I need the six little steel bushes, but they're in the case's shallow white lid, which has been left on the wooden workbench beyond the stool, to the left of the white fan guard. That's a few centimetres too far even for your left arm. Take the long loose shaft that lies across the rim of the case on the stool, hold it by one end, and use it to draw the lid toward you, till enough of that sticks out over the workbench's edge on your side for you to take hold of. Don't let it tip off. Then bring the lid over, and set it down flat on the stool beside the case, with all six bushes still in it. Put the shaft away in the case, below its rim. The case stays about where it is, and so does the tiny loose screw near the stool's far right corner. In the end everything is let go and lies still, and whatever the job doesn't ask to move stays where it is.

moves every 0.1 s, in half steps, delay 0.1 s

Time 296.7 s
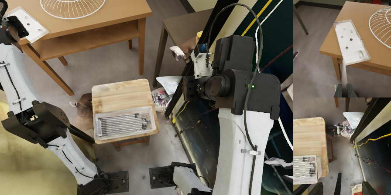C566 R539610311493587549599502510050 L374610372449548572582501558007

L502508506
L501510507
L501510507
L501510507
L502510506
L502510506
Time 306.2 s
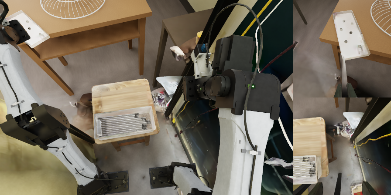C566 R539610312493587549599502510050 L378613367453558566581500558007

L500504500
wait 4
L500494500
L502488499501500502494
L503468497507500505494
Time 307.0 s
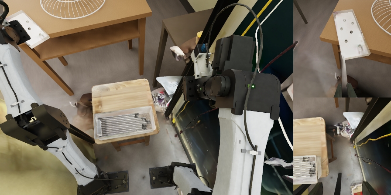C566 R539610312493587549599502510050 L378614366453558566581500558007

L505450493511500507494
L512432487514500504494
L523420483517500501494
L543430479519498489494
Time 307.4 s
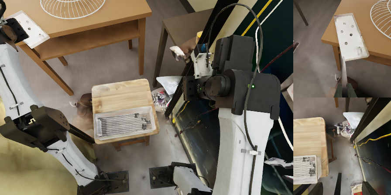C566 R539610312493587549599502510050 L378609365452556567581500559007

L561442477520498478494
L580464474517498465494
L589482475515498456494
L572498486512500461494
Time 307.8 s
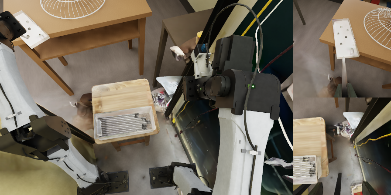C566 R539610312493587549599502510050 L387599359454555570578488561007

L572504486510498460494
L577510479508498454494
L569508483508498459494
L573500480509498458494
